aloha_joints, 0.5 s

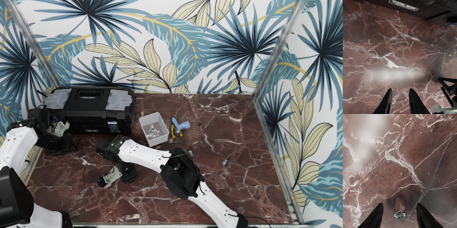R joints 61 141 122 -72 1 -61, 227 110 26, -2 0 -100, 84 54 -1, 50. L joints 16 86 67 -61 19 6, 297 333 129, 24 -27 -93, 11 -95 30, 27. Camera -108 -61 880, 62 -1 -78, 0 -100 1
[0.288, 1.494, 1.163, -1.056, 0.340, 0.099, 0.30, 1.070, 2.454, 2.135, -1.250, 0.015, -1.070, 0.55]

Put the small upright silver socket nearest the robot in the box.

[0.288, 1.494, 1.163, -1.056, 0.340, 0.099, 0.29, 1.078, 2.463, 2.134, -1.242, 0.039, -1.053, 0.55]
